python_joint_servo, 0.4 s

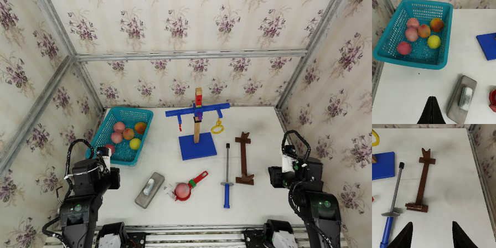R joints -9 39 53 -60 -5 -5, 202 -321 234, 72 -2 -70, -3 -100 0, 50. L joints 8 37 52 -56 6 5, 213 313 241, 75 0 -66, -1 -100 0, 0. Camera -113 27 923, 63 0 -78, -2 -100 -1
right.servo_j([-0.156, 0.674, 0.925, -1.046, -0.079, -0.082])
right.gripper.move(0.050)
left.servo_j([0.134, 0.654, 0.911, -0.978, 0.103, 0.084])
left.gripper.move(0.000)

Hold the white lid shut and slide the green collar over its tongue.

right.servo_j([-0.175, 0.661, 0.912, -0.997, -0.109, -0.102])
left.servo_j([0.134, 0.654, 0.911, -0.969, 0.103, 0.078])
